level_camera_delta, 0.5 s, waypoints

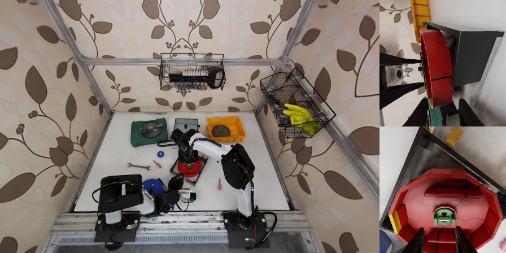R -8 805 398, -2 100 2, 100 2 6, 41. L -44 832 320, 39 31 87, -12 95 -28, 40. Camera 885, 0 78 63, 100 0 0

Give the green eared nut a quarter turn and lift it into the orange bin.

R504518498499500499501 L508504513500501501501
